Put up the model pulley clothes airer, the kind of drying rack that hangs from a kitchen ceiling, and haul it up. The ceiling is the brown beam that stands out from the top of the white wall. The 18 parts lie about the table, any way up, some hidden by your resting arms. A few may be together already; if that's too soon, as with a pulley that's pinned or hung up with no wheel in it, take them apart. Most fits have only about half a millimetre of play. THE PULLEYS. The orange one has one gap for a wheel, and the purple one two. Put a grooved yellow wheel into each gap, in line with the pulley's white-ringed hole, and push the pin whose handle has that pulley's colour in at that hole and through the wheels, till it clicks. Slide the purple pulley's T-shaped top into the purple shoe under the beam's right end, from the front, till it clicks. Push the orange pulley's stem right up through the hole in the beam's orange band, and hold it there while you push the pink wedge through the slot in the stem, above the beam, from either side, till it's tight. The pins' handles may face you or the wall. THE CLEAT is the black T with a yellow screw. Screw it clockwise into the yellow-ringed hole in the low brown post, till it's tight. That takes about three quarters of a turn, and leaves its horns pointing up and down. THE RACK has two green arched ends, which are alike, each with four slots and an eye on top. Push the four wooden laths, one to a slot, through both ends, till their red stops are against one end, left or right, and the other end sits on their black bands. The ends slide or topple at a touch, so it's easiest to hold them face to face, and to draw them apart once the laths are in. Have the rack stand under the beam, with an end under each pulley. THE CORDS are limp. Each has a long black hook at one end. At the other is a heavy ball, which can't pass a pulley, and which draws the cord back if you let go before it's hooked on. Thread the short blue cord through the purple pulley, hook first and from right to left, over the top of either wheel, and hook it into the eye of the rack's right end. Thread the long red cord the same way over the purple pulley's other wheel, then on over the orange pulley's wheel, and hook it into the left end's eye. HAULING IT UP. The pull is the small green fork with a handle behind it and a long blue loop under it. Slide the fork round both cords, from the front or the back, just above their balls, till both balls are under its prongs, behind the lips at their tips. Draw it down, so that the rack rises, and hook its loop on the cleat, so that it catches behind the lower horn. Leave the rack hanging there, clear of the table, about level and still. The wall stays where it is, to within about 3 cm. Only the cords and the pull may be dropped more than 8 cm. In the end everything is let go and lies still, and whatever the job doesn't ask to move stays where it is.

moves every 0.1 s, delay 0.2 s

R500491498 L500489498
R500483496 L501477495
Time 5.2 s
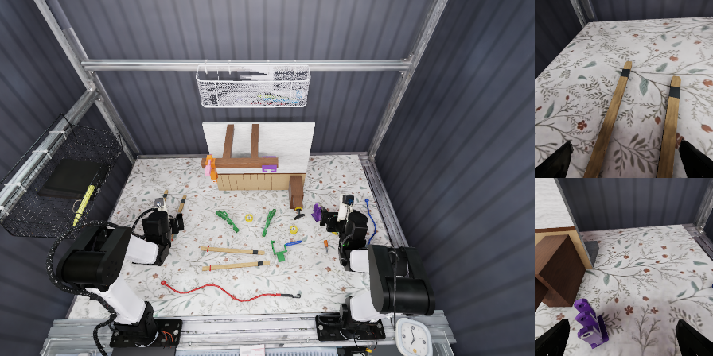C551 R565702374495534594600509502091 L401715376470546583595513527092

R501466494 L501458493
R501454494 L502443494501501500500
R502452496497500499500 L503447493496502499500
R503457496492500499500 L505458491490503498500
R503472492485500499500 L507476484483505497500
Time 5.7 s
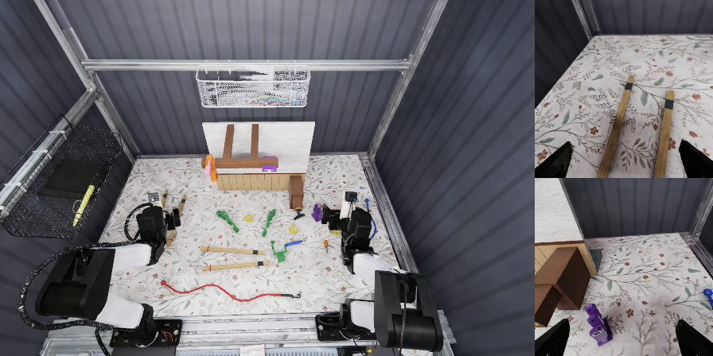C551 R565689372495531595600508502091 L401698375470543585595512528092

R503484487479499498500 L508486479478506496500
R503494481475499497500 L510490473475507495500
R502497477472498497500 L512489470475507494500
R502499475470498496500 L513489469473508493500
R503501474468498496500 L513490468471509492500
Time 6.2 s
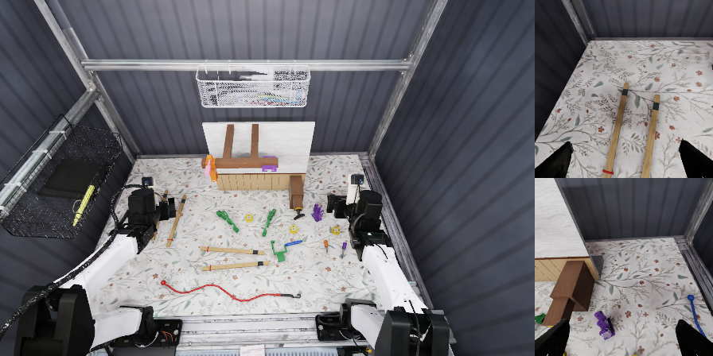C551 R566676370495547588600507501091 L404685372478558578597513518092

R504504474465497495500 L514489468469510492500
R504508473462497495500 L515492467466511491500
R504508471461497495500 L516497467466511492500
R503506469462496495500 L515499465467511492500
R502505469466496495500 L513501466471510493500
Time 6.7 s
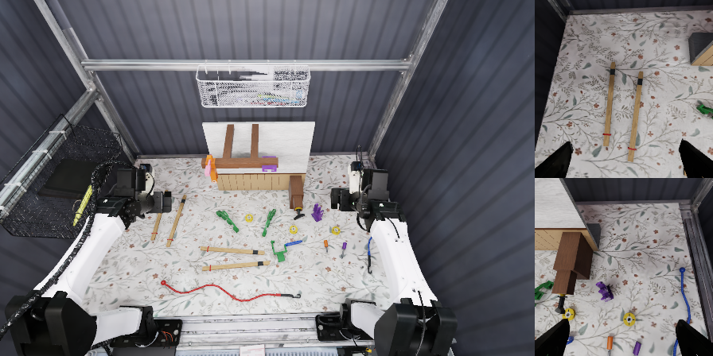C551 R567672366496573568600504502091 L408675367490578562599508507092

R502505469470497496500 L511500468475508494500
R501505471475497497500 L509500472479507495500
R500503474479497497500 L508499476482506496500
R498502480485498498500 L505501481487504497500
R498502484490498499500 L503503485491503498500
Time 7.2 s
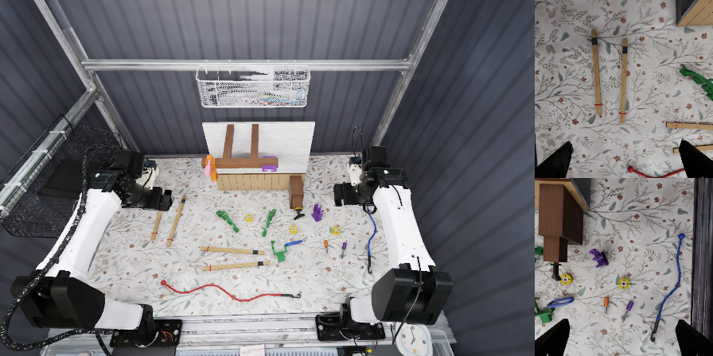C551 R569671361498592540600500503091 L412671360500592539600502496092

R498501487494498499500 L501504487493502499500
R498500491496498500500 L501502491495502499500
R498500493497498500500 L500502493496501499500
R498499494497498500500 L500501495497501499500
R498499495 L500501496
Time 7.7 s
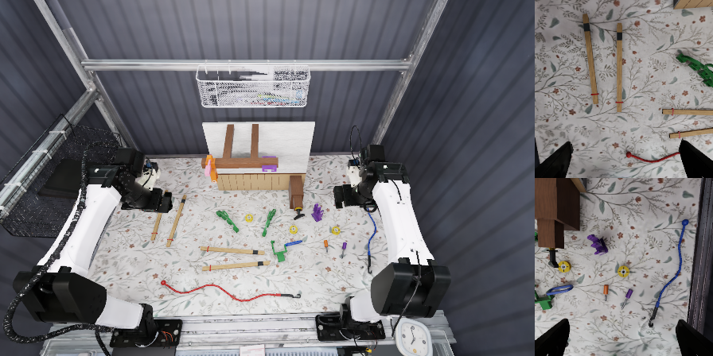C551 R569672358499595533600500504091 L413672357502595532600500494092

R499498497 L500500498
hold
hold
hold
hold
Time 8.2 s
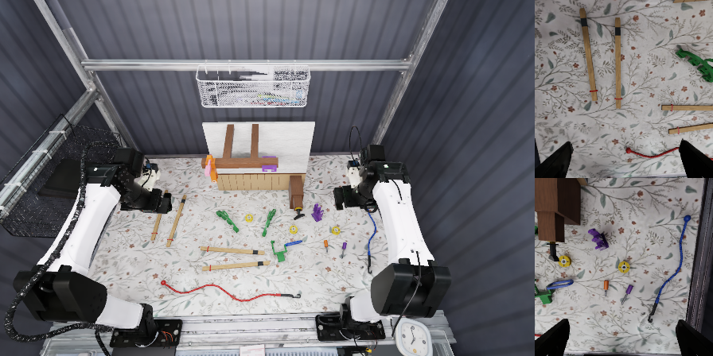C551 R568671356499595530600499505091 L413672356503595530600499493092

hold
R489509498499499500500
R478517495
R469525491497498500500
R468529489497499499500
R470525491500500499500
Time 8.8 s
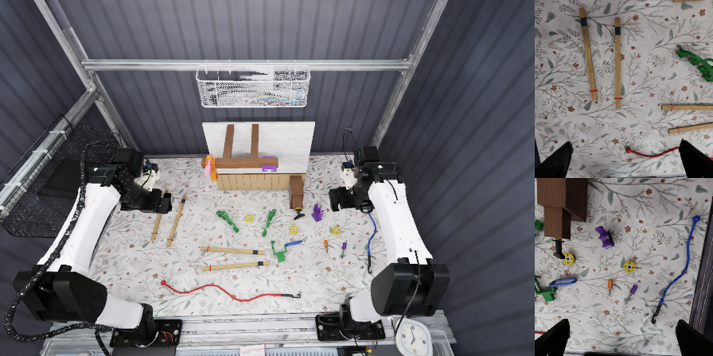C551 R561676355497596526599500511091 L413672356503595530600499493092

R480516495502502499500
R480516495503502499500
R478518495502502499500
R472524492501501499500
R479519494
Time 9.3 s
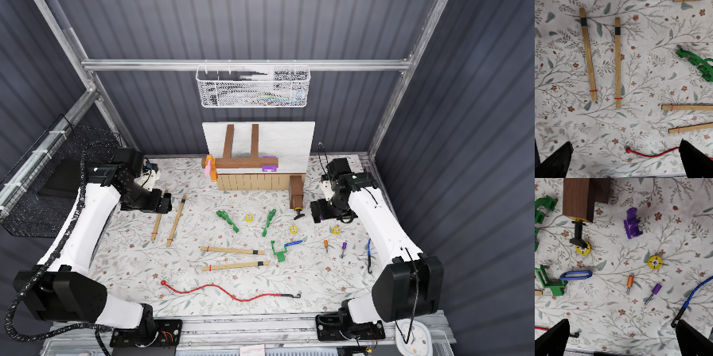C551 R551684351496597523599500516091 L413672356503595530600499493092

R479520497501503500500
R477523498501502500500
R471529497499501499500
R478526498
R480528498499502499500
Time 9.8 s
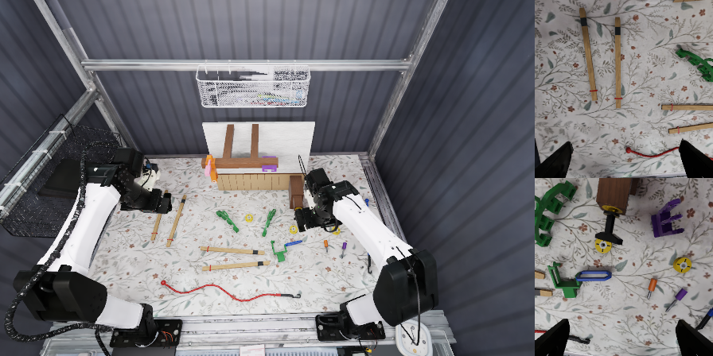C551 R537692348495598521598500522091 L413672356503595530600499493092

R480530496500502499500
R478534493499501498500
R482530494
R491527499501503499500
R497525501502504499500
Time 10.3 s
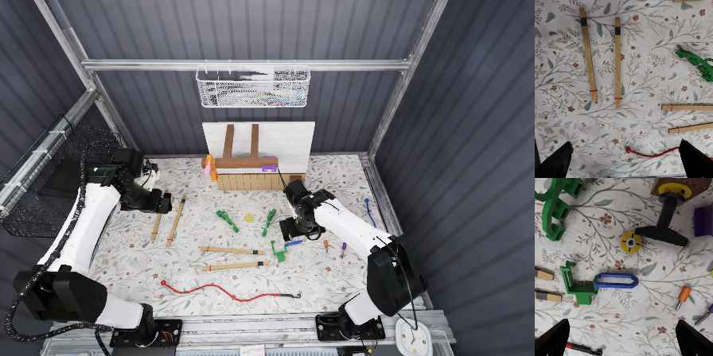C551 R527703345496599517596500526091 L413672356503595530600499493092

R499525501501504499500
R499523501501503499500
R500519501
R501516501
R503515501
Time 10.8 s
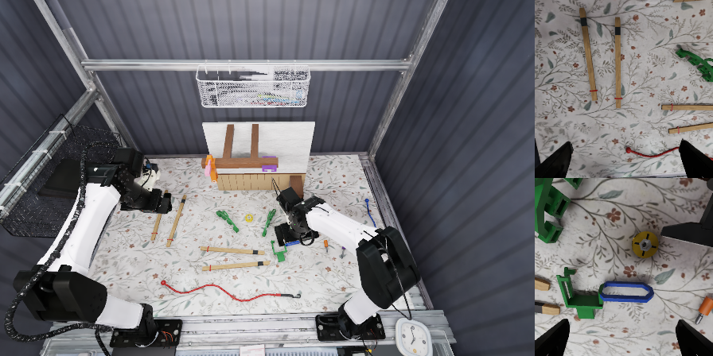C551 R525710346496598517597500525091 L413672356503595530600499493092

R504516500500503498500
R505517500500502498500
R505517500500502498500
R506514499
R506510499
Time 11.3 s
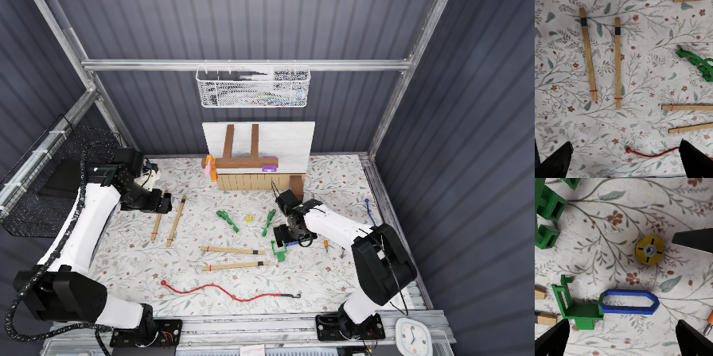C551 R524713346495598518597500525091 L413672356503595530600499493092

R506508498
R506508498500502498500
R507508497500502498500
R507508497500502498500
R506506497499502498500
